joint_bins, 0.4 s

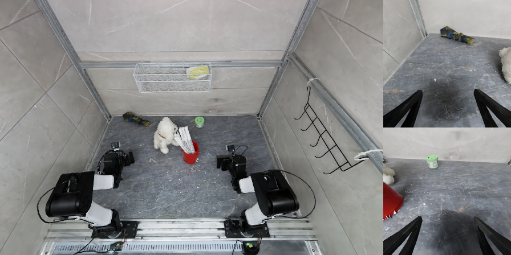R joints 8 89 15 49 -3 1, 358 -250 62, 89 17 -43, 17 -99 -4, 94. L joints 5 88 19 42 -5 -2, 375 352 70, 88 17 -45, 19 -98 0, 94. Camera -122 -55 891, 65 0 -76, 0 -100 -1

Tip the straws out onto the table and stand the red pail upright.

139 134 126 139 84 111 255 128 128 128 128 128 128 255
